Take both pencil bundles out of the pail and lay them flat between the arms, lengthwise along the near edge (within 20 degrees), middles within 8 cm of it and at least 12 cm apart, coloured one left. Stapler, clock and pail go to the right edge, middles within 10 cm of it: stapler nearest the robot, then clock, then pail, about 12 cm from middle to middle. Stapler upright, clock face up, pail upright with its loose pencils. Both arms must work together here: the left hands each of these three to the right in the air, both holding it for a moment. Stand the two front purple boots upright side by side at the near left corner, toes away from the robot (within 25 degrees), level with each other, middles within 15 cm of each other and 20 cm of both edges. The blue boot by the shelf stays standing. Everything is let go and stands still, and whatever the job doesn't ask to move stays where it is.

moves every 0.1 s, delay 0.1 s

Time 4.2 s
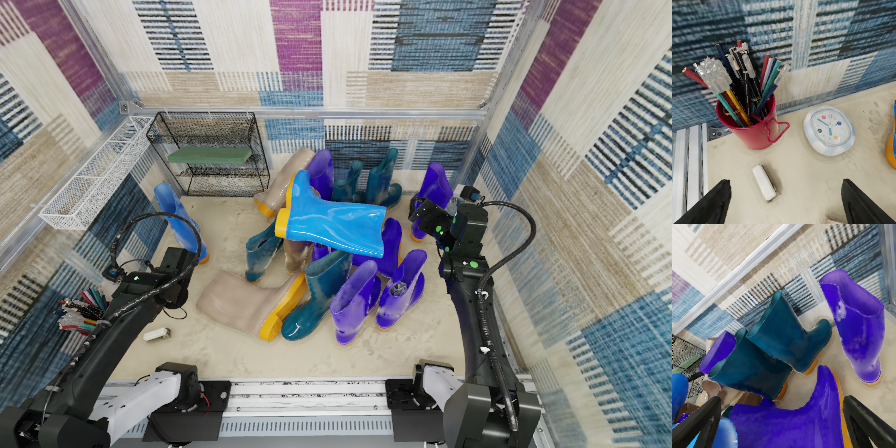C550 R560636376486526596582557496093 L374667326421556524530500596077

L479501490505510499494
L481504494503515499500
L483507501502520499500
L484508507503523500500
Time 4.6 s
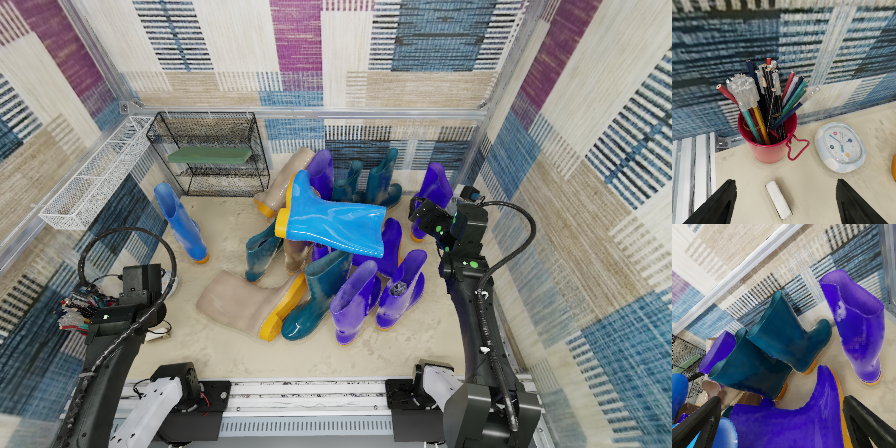C550 R560636376486526596582557496093 L365665317420553529528491595071

L486506511504526501494
L489503516506528503494
L491501520507530505495
L492500521509530506500
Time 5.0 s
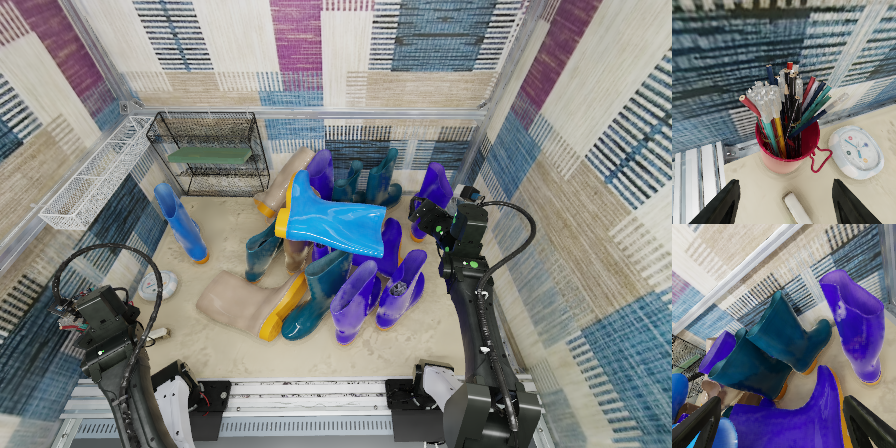C550 R560636376486526596582557496093 L358667310422553534534489593065

L493499520510531507500
L493496520511531509500
L493494518512531511494
L493494517512532512494
